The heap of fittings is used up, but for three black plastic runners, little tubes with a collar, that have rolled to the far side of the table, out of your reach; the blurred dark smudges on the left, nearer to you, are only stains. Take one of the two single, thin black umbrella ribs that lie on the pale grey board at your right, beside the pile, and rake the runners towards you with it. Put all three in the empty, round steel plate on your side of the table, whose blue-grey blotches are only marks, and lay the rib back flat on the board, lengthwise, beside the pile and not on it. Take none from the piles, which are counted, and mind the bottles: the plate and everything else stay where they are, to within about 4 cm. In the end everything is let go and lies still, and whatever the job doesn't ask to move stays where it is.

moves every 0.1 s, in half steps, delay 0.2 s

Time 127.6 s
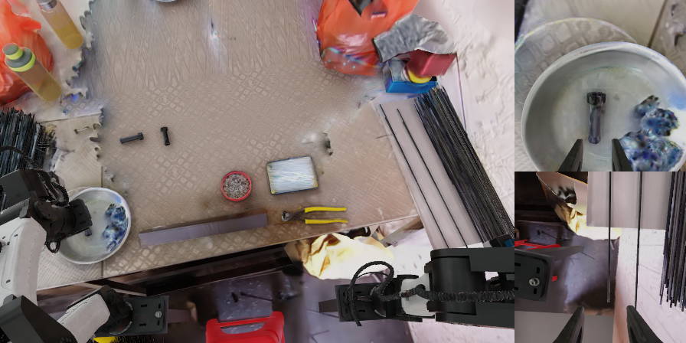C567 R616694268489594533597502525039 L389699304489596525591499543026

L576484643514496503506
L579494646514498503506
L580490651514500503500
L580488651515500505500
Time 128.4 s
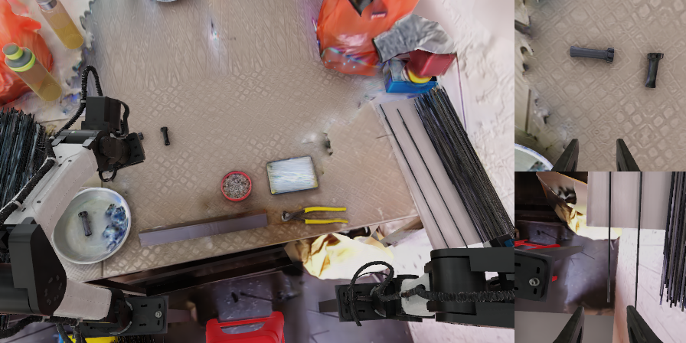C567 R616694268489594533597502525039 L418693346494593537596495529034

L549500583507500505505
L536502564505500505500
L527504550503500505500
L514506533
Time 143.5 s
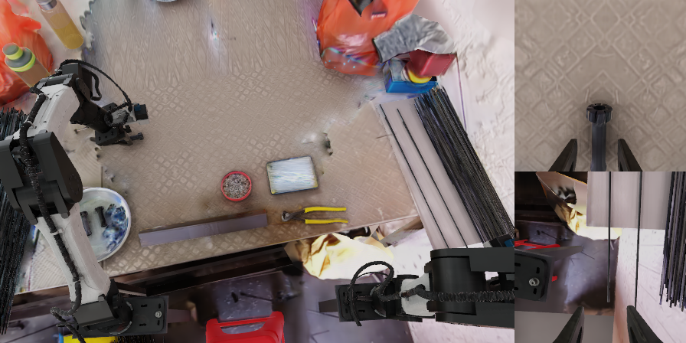C567 R616694268489594533597502525039 L410709365530595508522502403037

L499506496
L499506496
L498504498
hold
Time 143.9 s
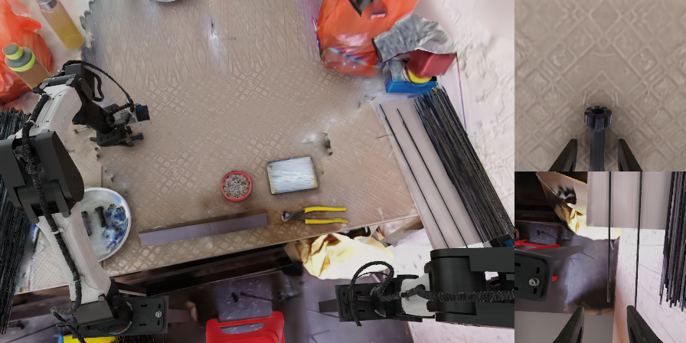C567 R616694268489594533597502525039 L410711364529596507523500403037

hold
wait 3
L500500498500500500463
L500500498500500500463
L500500498500500500485
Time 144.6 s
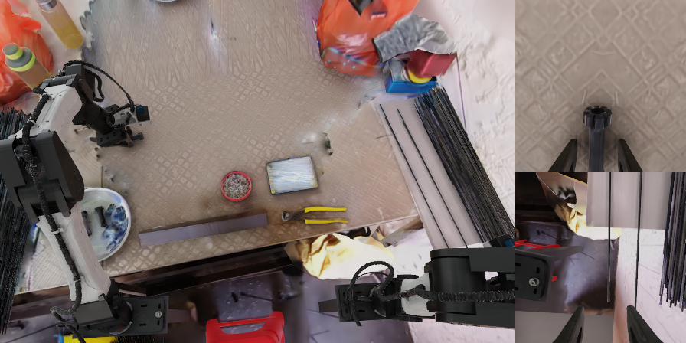C567 R616694268489594533597502525039 L410711364528596507523500403026

L500500498500500500487
L500500498500500500487
L500500498500500500487
L500478502508500500490
L499456504518502500490
L497420493526502501490
L495386485534502503490
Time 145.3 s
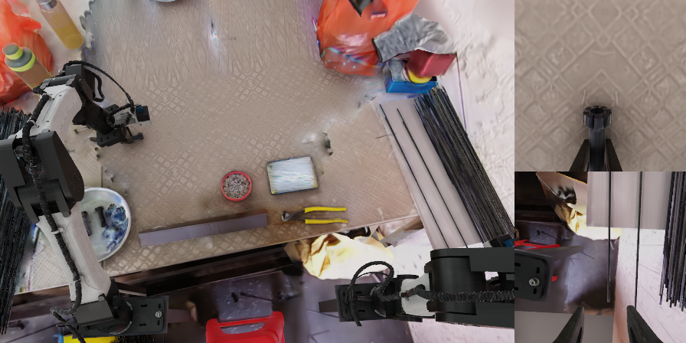C567 R616694268489594533597502525039 L410711364528596507523500403014

L487378451534498503490
L482388417530498504490
L474424373516494501490
L470452351506494499490
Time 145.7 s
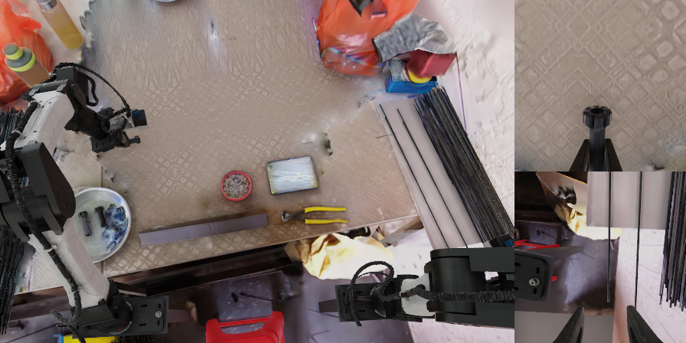C567 R616694268489594533597502525039 L411701354527595512524505403014

L474468344500496498490
L479472339498498498490
L483472338498500498490
L484474332496500497490
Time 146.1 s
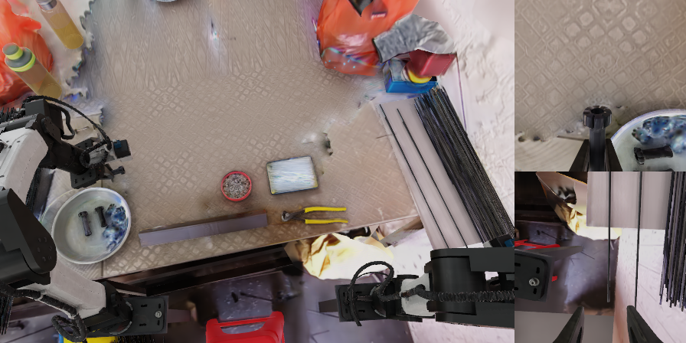C567 R616694268489594533597502525039 L407695328527596511530502404014

L480482353502498502490
L474492373505498505490
L474518417509498508490
L471540449510498510490
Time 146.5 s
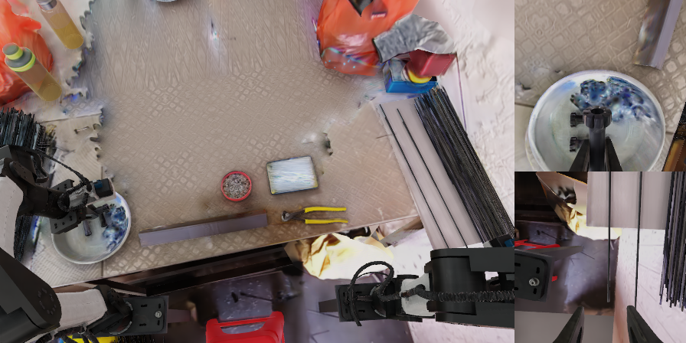C567 R616694268489594533597502525039 L403693303528596510536500407014

L480554478511500508490
L480554498512498511490
L482544509512500511490
L484538507511500508490
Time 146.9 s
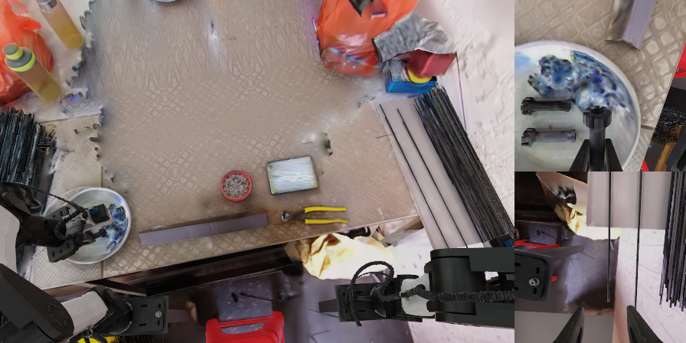C567 R616694268489594533597502525039 L402699293528595510539498408014

L487530504507500505490
L490524500505500503490
L492516500504500503490
L496510497502500502490
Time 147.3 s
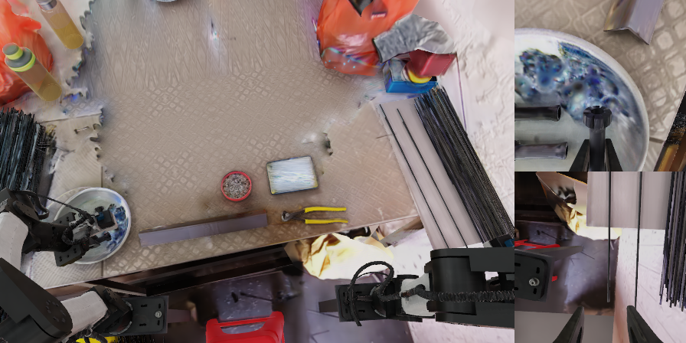C567 R616694268489594533597502525039 L402706292528596511540499408014

L494506499
L494504501
L494502501
L493502503
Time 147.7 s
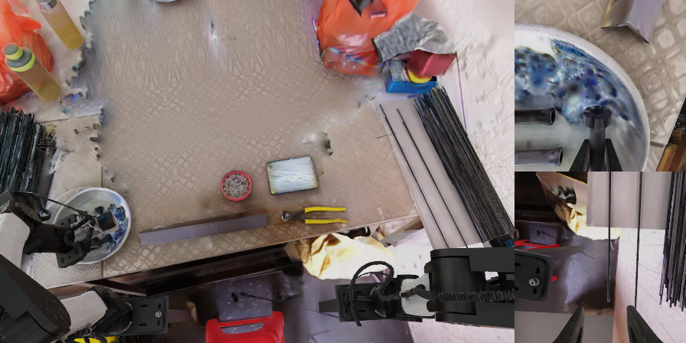C567 R616694268489594533597502525039 L402708291528595510540498409014

L493502503
L493502503
L494502501
L494500501
L496500501
L496498501
hold
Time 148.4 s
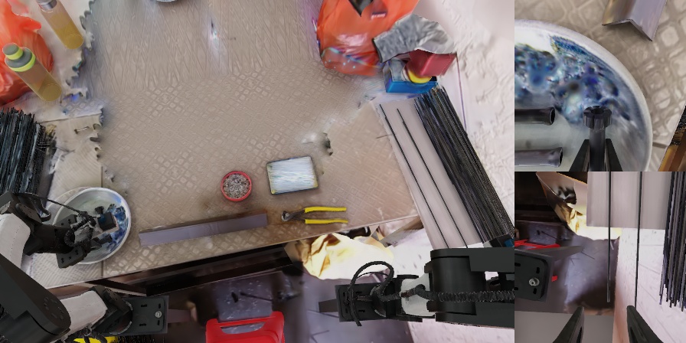C567 R616694268489594533597502525039 L402708291527596511541499409014

hold
hold
hold
L500498500502500500514
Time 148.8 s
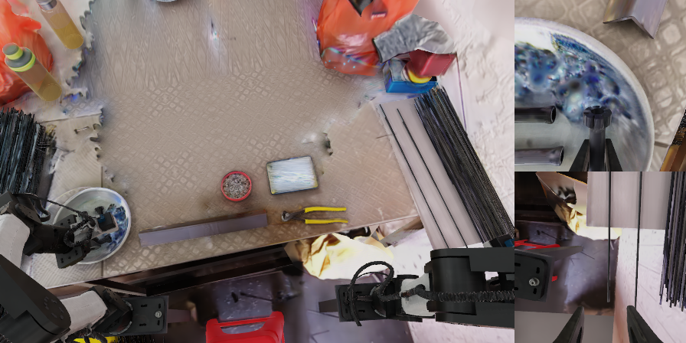C567 R616694268489594533597502525039 L401709291527596511540499408014

L500498500502500500514
L500498500500500500512
hold
hold
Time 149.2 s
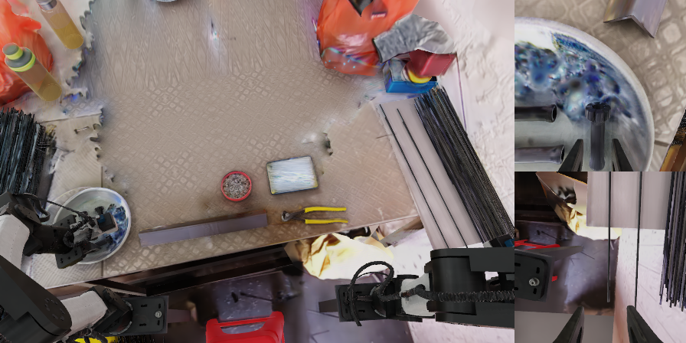C567 R616694268489594533597502525039 L401708291527596512540500408026

hold
L517476487491500492500
L532452472485498485500
L532414474485500485500
L524388480486500487500
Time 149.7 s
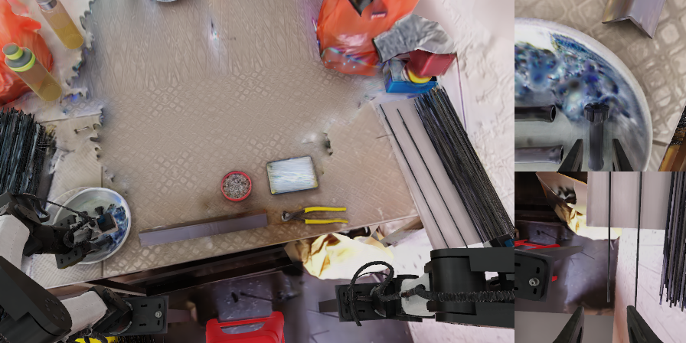C567 R616694268489594533597502525039 L401708291527596511540500408026

L509376496492502490510
L500376500491502492510
L495396505495502493512
L493416507495502495507
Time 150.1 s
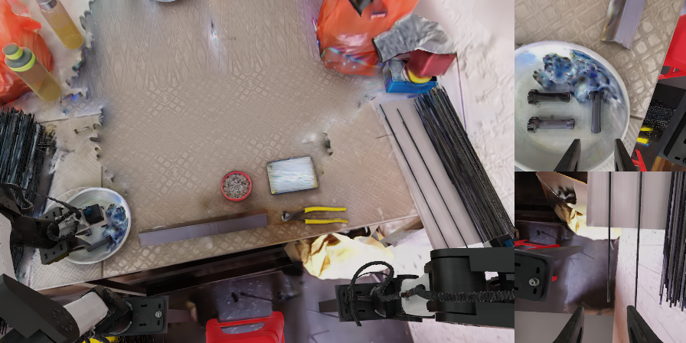C567 R616694268489594533597502525039 L401692291528595510540498408033

L492448509495500495506
L487464512498498498500
L493480507
L498488502
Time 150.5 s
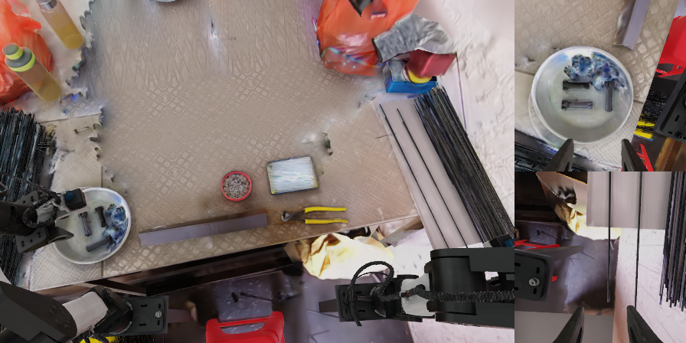C567 R616694268489594533597502525039 L398679295525596513539502408044

L500494498495500495500
L502496498495500495500
L500496498495500495500
L500496498
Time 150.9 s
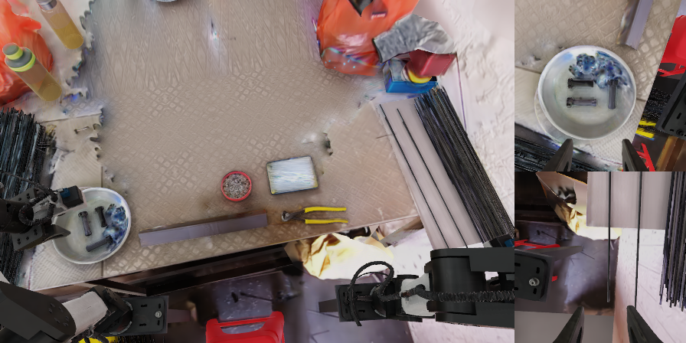C567 R616694268489594533597502525039 L397677296525596513539503408044

L500496498
hold
hold
hold
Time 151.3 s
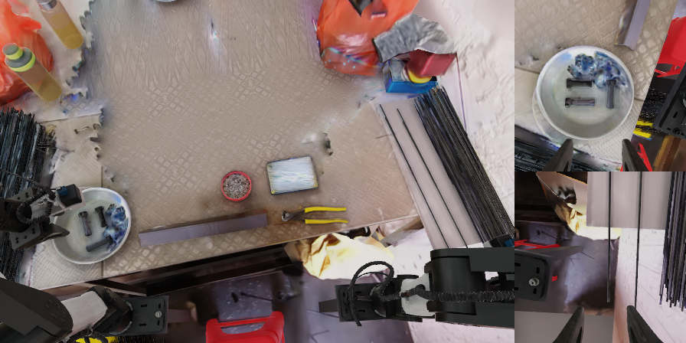C567 R616694268489594533597502525039 L397677296526596512540500408044

hold
hold
hold
hold
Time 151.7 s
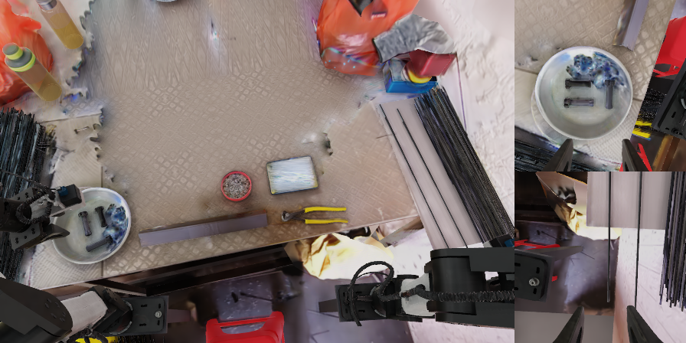C567 R616694268489594533597502525039 L397677295527596511539500408044

hold
hold
hold
hold
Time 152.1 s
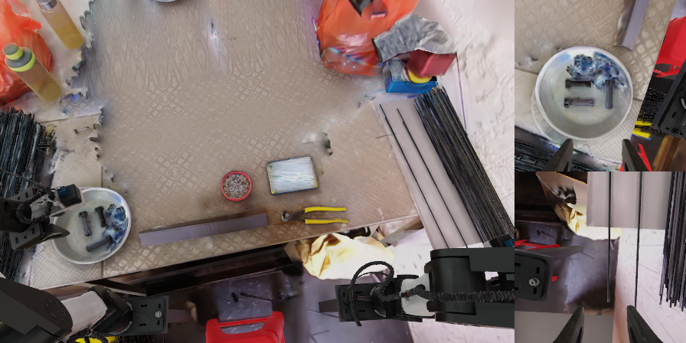C567 R616694268489594533597502525039 L397677295527596511539500408044

hold
hold
hold
hold
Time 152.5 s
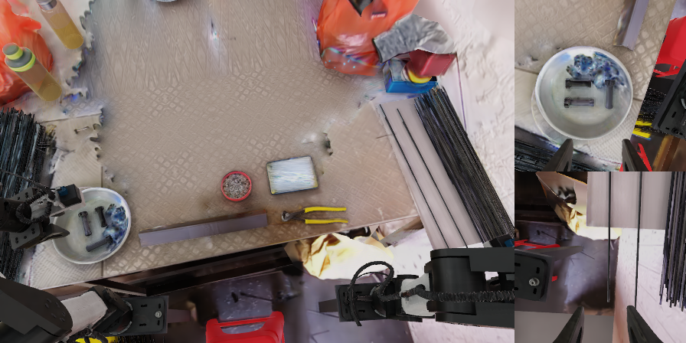C567 R616694268489594533597502525039 L397677295527596511539500408044

done
